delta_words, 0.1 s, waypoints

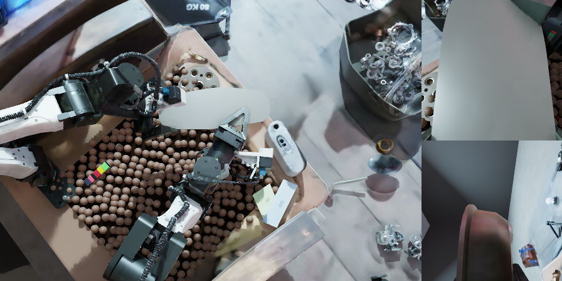R 74 950 267, 50 2 86, -1 100 -2, 34. L -90 940 270, 75 66 4, 9 -3 -100, 85. Camera 1123, 0 98 21, 100 0 0

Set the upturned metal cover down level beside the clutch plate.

R right 0 tipaway 0 close 19 L left 1 up 2 away 1 tipaway 1 ccw 1 close 35
